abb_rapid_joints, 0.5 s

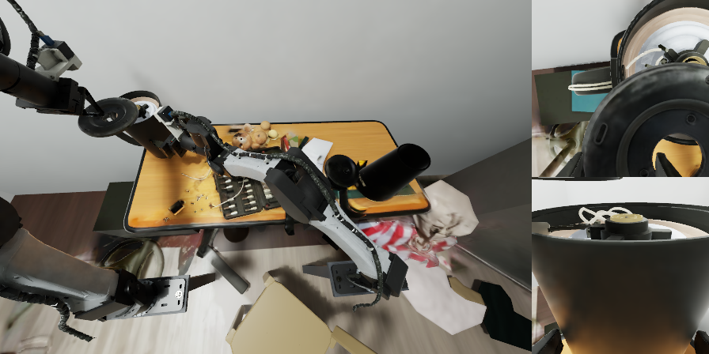R joints 49 157 120 33 -12 -1, 452 279 114, 47 88 -5, 88 -48 0, 93. L joints 17 110 117 -76 8 22, 419 399 229, 38 -4 -93, -12 -99 0, 49. Camera 55 4 562, 44 -7 -90, -8 -100 4
T_ROB_R: MoveAbsJ [49.4,156.6,120.4,33.1,-12.4,-0.5], vmax, fine, tool0;
T_ROB_R: g_MoveTo 93.2;
T_ROB_L: MoveAbsJ [16.7,110.0,116.5,-76.1,8.3,22.0], vmax, fine, tool0;
T_ROB_L: g_MoveTo 49.1;

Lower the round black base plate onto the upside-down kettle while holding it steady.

T_ROB_R: MoveAbsJ [49.4,156.8,120.6,33.1,-12.4,-0.5], vmax, fine, tool0;
T_ROB_L: MoveAbsJ [16.8,110.0,117.8,-75.5,9.9,22.5], vmax, fine, tool0;
T_ROB_L: g_MoveTo 6.1;
